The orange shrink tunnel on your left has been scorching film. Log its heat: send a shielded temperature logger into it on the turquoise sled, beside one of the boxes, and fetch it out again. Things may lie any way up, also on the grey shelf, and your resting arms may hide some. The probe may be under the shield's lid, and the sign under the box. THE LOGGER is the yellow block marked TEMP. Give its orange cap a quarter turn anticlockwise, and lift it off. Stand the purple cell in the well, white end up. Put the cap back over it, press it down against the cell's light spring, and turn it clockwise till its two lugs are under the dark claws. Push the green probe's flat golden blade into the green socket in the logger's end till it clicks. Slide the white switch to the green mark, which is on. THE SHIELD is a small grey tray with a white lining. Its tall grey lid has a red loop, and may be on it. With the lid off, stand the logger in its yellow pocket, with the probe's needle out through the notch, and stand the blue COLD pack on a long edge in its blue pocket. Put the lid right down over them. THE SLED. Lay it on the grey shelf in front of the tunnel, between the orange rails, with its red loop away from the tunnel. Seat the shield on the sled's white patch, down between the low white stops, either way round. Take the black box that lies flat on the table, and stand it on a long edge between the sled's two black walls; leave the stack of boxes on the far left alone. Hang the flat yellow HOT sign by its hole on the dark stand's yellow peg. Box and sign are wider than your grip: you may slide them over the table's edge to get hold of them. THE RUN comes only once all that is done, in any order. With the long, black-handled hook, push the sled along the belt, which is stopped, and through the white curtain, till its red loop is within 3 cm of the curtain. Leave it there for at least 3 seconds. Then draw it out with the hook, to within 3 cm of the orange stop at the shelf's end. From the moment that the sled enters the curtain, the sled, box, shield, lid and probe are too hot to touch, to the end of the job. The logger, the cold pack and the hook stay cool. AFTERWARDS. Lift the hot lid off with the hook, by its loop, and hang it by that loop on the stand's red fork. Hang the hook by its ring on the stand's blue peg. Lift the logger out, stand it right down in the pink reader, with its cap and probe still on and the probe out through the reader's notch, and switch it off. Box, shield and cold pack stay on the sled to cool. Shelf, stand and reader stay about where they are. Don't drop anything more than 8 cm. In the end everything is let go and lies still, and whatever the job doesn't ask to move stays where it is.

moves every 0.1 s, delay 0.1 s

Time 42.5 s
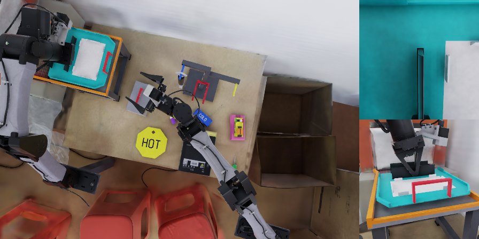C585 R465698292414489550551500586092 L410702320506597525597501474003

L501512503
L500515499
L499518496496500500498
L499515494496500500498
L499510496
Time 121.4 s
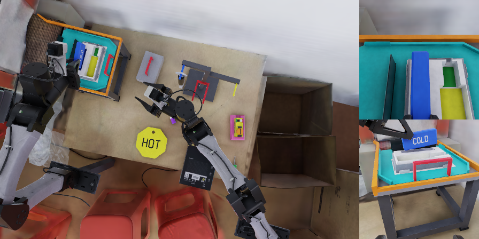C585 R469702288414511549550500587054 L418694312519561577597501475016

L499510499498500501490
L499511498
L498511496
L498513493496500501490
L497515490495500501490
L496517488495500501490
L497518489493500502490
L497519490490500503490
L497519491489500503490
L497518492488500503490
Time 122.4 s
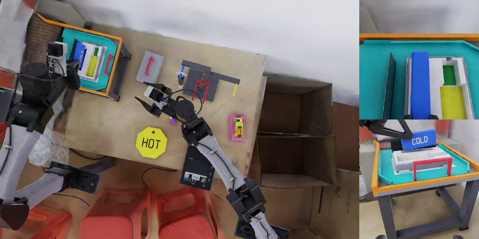C585 R469702288414511549550500587054 L418694311519562576597501475016

L499515497489500503490
L499516500489500503490
L499518499490500503490
L498519496491500503490
L498519494492500503490
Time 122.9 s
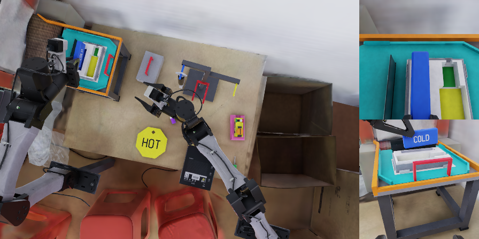C585 R469702288414511549550500587054 L418693313518565573597501475016

L498518495492500502490
L498517496493500502490
L498517496493500502490
L498516496494500502490
L498511496496500502490
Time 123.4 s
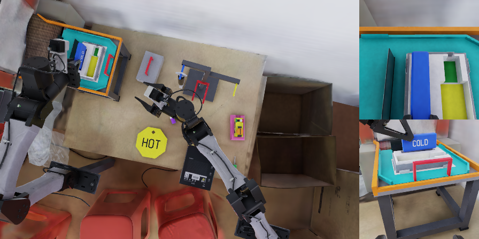C585 R469702288414511549550500587054 L418695312518568571597501475016

L499507497497500501490
L499507497497500501490
L499507497497500501490
L499507497
L499507497
L499507497
L499507497
L499507497
L499506497
L499506498
L499505498
L499505498
L499505498
L499505498
L499505498
L499505498
L500505498
L500505498
L499505499
L499504499
L500498501500500500490
L501491503502500500490
L501490504504500499490
L501488504507500499490
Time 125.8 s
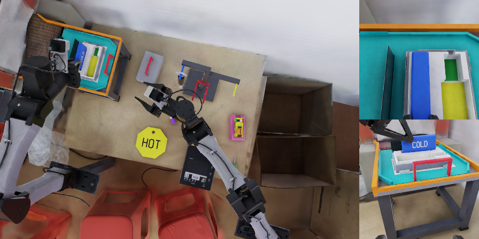C585 R469702288414511549550500587054 L418696312518569570597501475016

L501487504509500498490
L500487503510500498490
L500489501510500498490
L500490499510500498490
L500489500509500498490
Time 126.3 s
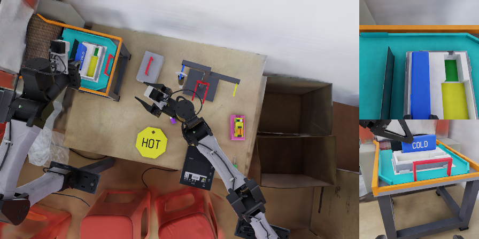C585 R469702288414510549550500587054 L418696312518567572597501475016

L500488500507500498490
L500487501506500499490
L500488500506500499490
L500488500506500499490
L500488500506500499490
L500488500505500499490
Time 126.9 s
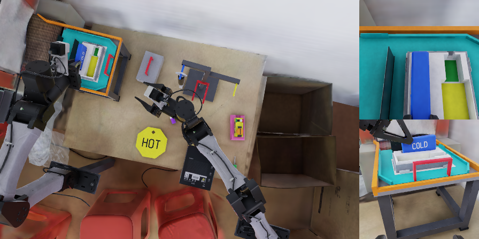C585 R469702288414510549550500587054 L418696312518565574597501475016

L500488501505500499490
L501488502505500499490
L502482504506500498490
L502482504506500498490
L502482504506500498490
L502483504506500498490
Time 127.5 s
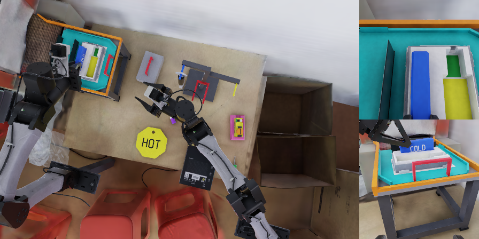C585 R469702288414510549550500587054 L418698311518566573597501475016

L501485505505500498490
L502488505504500499490
L502492505503500499490
L502492505503500499490
L502493505503501499490
L502493505503500499490
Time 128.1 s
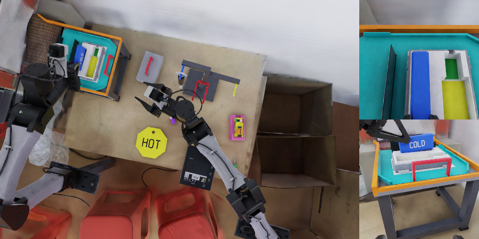C585 R469702288414510549550500587054 L418696310518564575597502475016

L502493505
L501495504
L501498502
hold
L500503500
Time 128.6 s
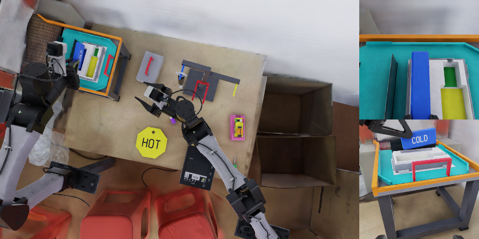C585 R469702288414510549550500587054 L418693312518562577597502475016

L500503500
L500503500
L500503500
L500503500
L500503500
L500503500
L500502500
L500503500
L501503500
L500507500498501500490
L500511499497501500490
L500511498
L500511496
L499513493496500501490
L498516490495500501490
L497517489495500501490
L498518489492501502490
L498517491491501502490
L498516492489501502490
L499515493488501503490
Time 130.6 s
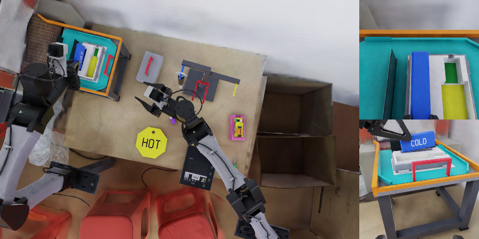C585 R469702288414510549550500587054 L418695311518563575597502475016

L500512497489501503490
L500509498491501502490
L499510497492501502490
L498510494493501502490
L498511493493501502490
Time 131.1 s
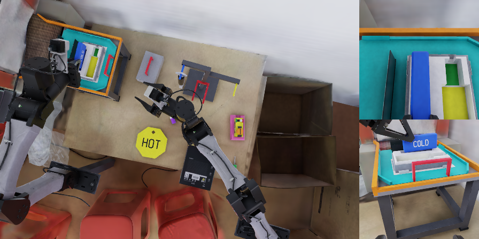C585 R469702288414510549550500587054 L418695313517567572597501475016

L498510493494501502490
L499510494494501501490
L499509494495501501490
L499508495495501501490
L499508495496501501490
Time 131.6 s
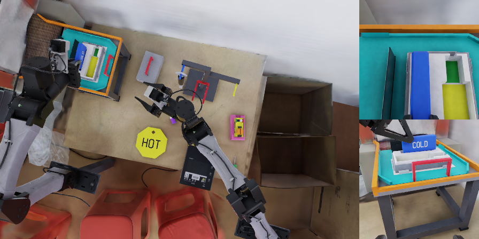C585 R469702288414510549550500587054 L418696312517569571597501475016

L500508495496501501490
L500508495496501501490
L500508495497501501490
L500508496497501501490
L500508496497501501490
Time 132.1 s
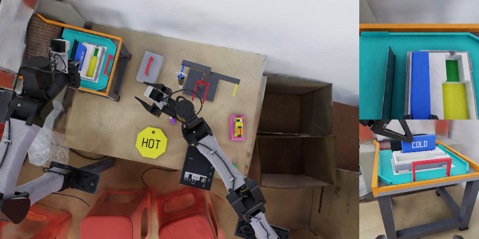C585 R469702288414510549550500587054 L418696312517569570597502475016

L500508496497501501490
L500508496497500500490
L500507496497500500490
L500507497
L500506497
L500506497
L500506497
L500506497
L500506497
L500506497
L500506497
L500506498
L499506498
L499506498
L501499500499500500490
L502492502501501500490
L502490503503501499490
L501488503506501498490
L501487503508501498490
L502486503510501497490
L501487502510501497490
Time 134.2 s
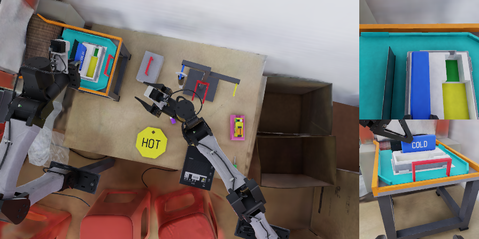C585 R469702288414510549550500587054 L418696312517568571597502475016

L501488500509501497490
L501488500508501498490
L501487501506501498490
L501486501505501498490
L501486501505501498490
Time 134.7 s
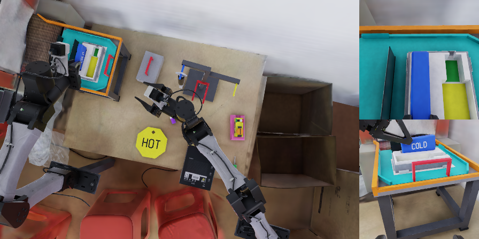C585 R469702288414510549550500587054 L418696311518565574597502475016

L501486501505501498490
L501486501505501498490
L501486501505501499490
L501487502505500499490
L500484504506500499490
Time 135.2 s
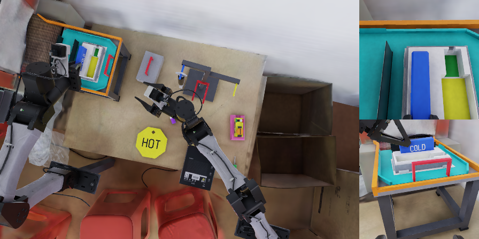C585 R469702288414510549550500587054 L418697310519566572597501474016

L500484504506500499490
L500484504506500499490
L500484504506500499490
L500485504506500499490
L500486504505500499490
L500489505505499500490
L500493505503499500490
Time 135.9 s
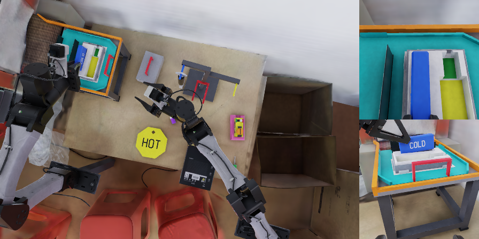C585 R469702288414510549550500587054 L418695310520565574596501474016

L500494505
L500496506
L500496506
L500496505
L500496505
L500496505
L500497505
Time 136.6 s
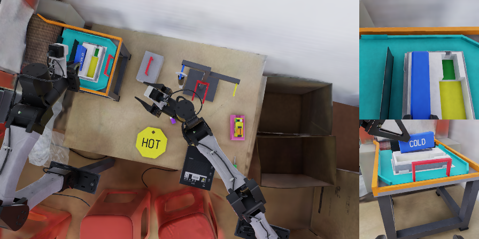C585 R469702288414510549550500587054 L418695310520564574596501474016

L500497504
L500498503
L499500503
L499502502
L499503501
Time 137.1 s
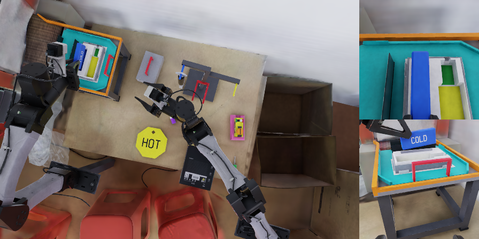C585 R469702288414510549550500587054 L418693311520562576596501474016

L499503500
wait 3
L500501500
L500502501
L499506501
L499509500498500500490
L499508498
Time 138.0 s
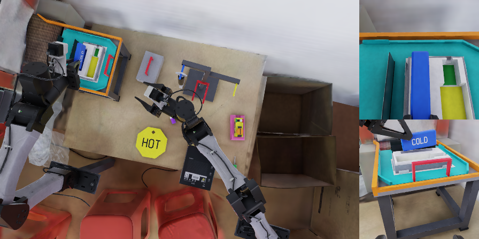C585 R469702288414510549550500587054 L418694311520563575597501474016

L499508495
L498510492497500501490
L497513489496500501490
L496514488496500501490
L497516488493500502490
L497516489491500502490
L497515490490500503490
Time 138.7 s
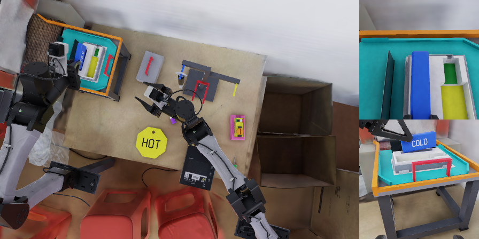C585 R469702288414510549550500587054 L418695311519564575597501474016

L498515491489500503490
L499511495490500503490
L499508497491500503490
L499508496492500502490
L498509493493500502490
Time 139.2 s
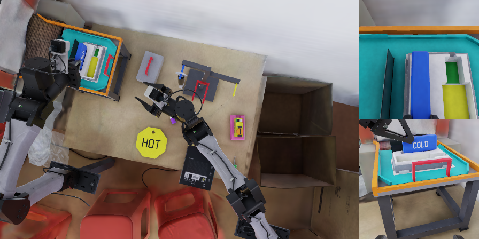C585 R469702288414510549550500587054 L418696312518568571597501474016

L498511491494500502490
L498510491494500502490
L498510491494500502490
L497510491494500502490
L497509492495500501490
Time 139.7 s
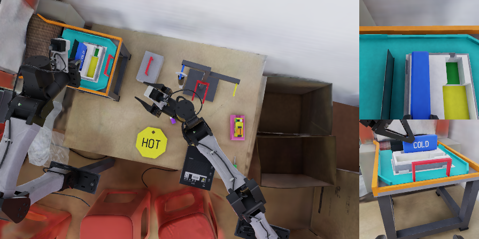C585 R469702288414510549550500587054 L418696312518569570597501474016

L497509493495500501490
L498509493496500501490
L499509493496500501490
L499509493496500501490
L498509494496500501490
L498508495497500501490
L499507495497500501490
L499507495497500501490
L499507495497500501490
L498507495497500501490
L499507495497500501490
L499507495497500501490
L499507495497500501490
L498507495497500501490
L498507495497500501490
L499507496
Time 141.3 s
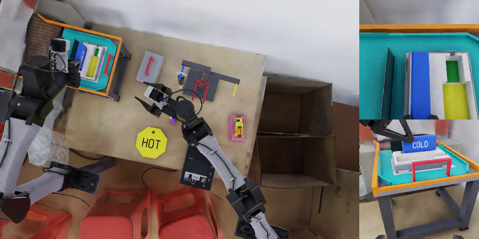C585 R469702288414510549550500587054 L418696312518569570597501474016

L499507496
L499506497
L499506497
L499506497
L500506497
L499506497
L500506498
L499506498
L500506498
L500505498
L500505498
L499505498
L499506498
L500505498
L501501500501500500490
L501498502505500501490
L500497502506500501490
L500491506509500501490
L500486504509500500490
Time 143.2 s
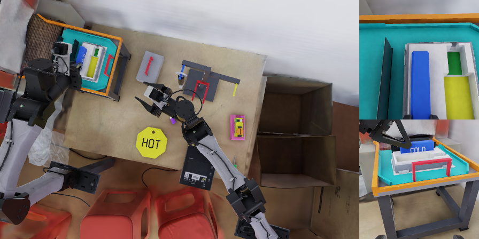C585 R469702288414510549550500587054 L418699311517570569597503474016

L500485502509500500490
L500485501508500500490
L500486500507500500490
L499486499506500500490
L499486499505500500490
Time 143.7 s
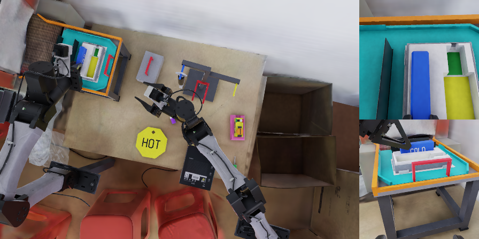C585 R469702288414510549550500587054 L418699310517568572597504474016

L499486499505500500490
L499486499505500500490
L499487499504500500490
L499487499504500500490
L499486499504500500490
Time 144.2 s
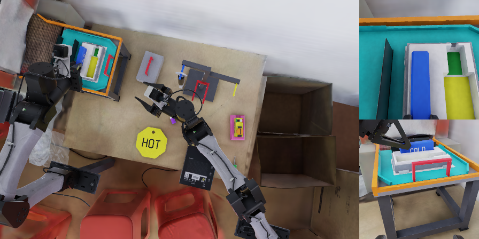C585 R469702288414510549550500587054 L418699310517567572597504474016

L499486499504500500490
L499487499504500500490
L499487499504500500490
L499486499504500500490
L500486499504500500490
L499487499504500500490
L499487499504500500490
L499486499504500500490
L499491497501500501490
L499494495497500501490
L499495496495500501490
L500495496494500502490
L501494500495500501490
L501492502496500501490
L502493503
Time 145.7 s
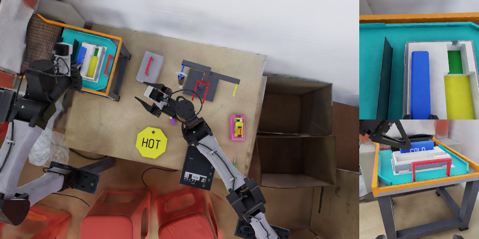C585 R469702288414510549550500587054 L418699311516570570596504474016

L502493504500500500490
L501496503
L501499502500500500490
L501500502
hold
L501500502
hold
L501500502
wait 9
L501500501500500500517
L501500501500500500517
L501500502500500500515
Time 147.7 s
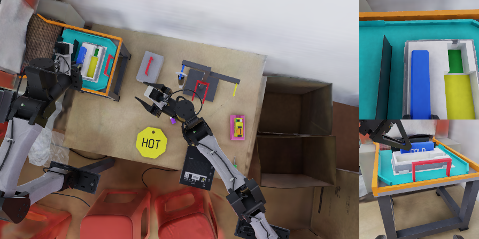C585 R469702288414510549550500587054 L417700310515573567597504474024

L504492507504501498500
L505493506504501497500
L506493506504501497500
L505492507504501497500
L505493506504501497500
L504485499506501497500
L502477492508501496500
L501470485511501496500
L500463481513501495500
L502463490514501495500
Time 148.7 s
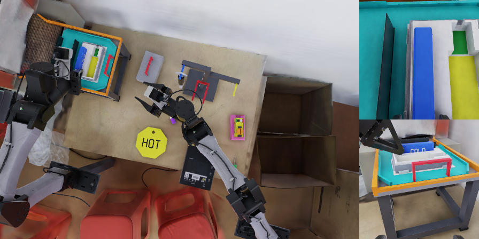C585 R469702288414510549550500587054 L416701305513575565597505475031

L504463503515501495500
L508455518520501494500
L510447526524501492500
L511445528525501492500
L511445528526501492500
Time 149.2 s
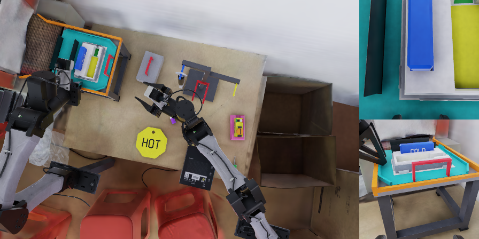C585 R469702288414510549550500587054 L414706296511582557597504474031

L510446528525501492500
L510449528524501492500
L510457529521501493500
L509464529519501494500
L508469527517501495500
